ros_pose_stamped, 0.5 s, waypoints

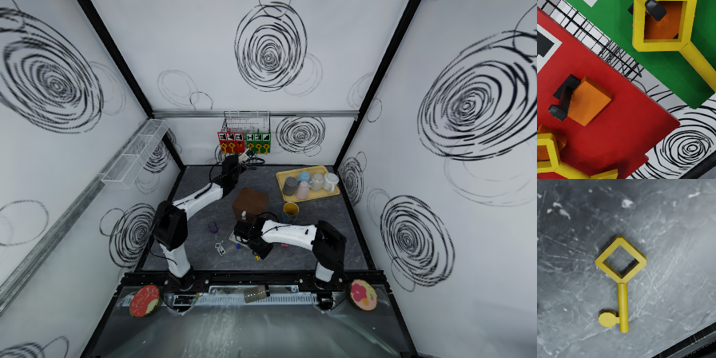R 114 -27 83, 0 1 -100, -64 -77 0, 46. L 533 93 301, 99 -2 -15, -12 -66 -74, 25. Camera -121 -57 892, 64 -1 -77, -1 -100 1
right_pose: {position: {x: 0.1144, y: -0.0273, z: 0.0835}, orientation: {x: -0.940, y: 0.340, z: 0.003, w: 0.003}}
right_gripper: {position: 0.0458}
left_pose: {position: {x: 0.5331, y: 0.0929, z: 0.3008}, orientation: {x: -0.686, y: 0.320, z: -0.598, w: 0.264}}
left_gripper: {position: 0.0255}

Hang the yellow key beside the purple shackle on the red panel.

right_pose: {position: {x: 0.1143, y: -0.0274, z: 0.0834}, orientation: {x: -0.940, y: 0.340, z: 0.003, w: 0.003}}
left_pose: {position: {x: 0.5490, y: 0.0850, z: 0.3440}, orientation: {x: -0.653, y: 0.287, z: -0.650, w: 0.263}}
left_gripper: {position: 0.0143}
